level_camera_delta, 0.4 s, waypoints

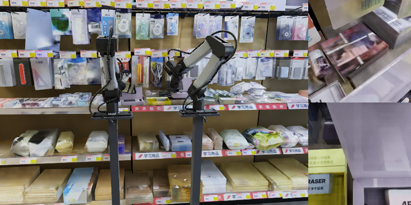R 116 261 1461, -7 68 73, 100 0 10, 9. L -163 256 1477, 38 49 78, 90 1 -44, 92. Camera 329, 0 22 98, 100 0 0

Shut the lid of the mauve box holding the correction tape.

R500500500500500500491 L513488464497508502501
